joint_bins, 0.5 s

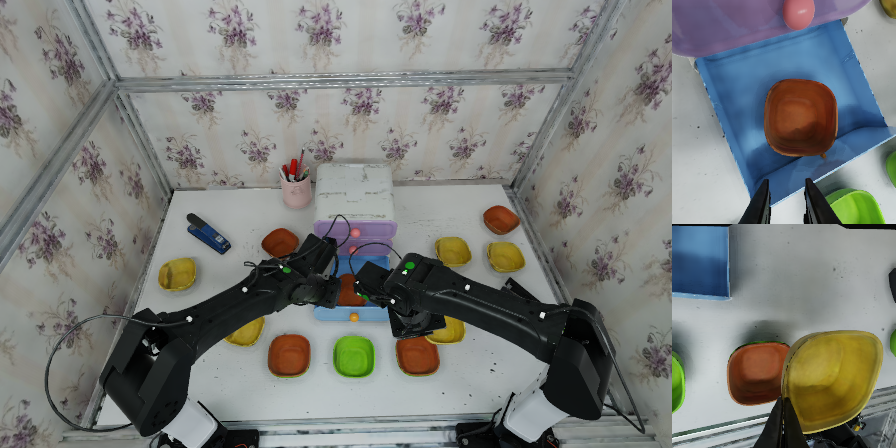R joints 52 94 77 -83 19 50, 196 -139 139, 17 -32 -93, 4 -94 33, 2. L joints -39 89 64 -32 0 -19, 298 56 114, 39 -34 -86, -39 -90 18, 26. Camera -129 51 877, 64 -2 -77, -3 -100 0

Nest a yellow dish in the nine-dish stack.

151 137 130 129 126 146 0 137 145 138 129 127 114 74
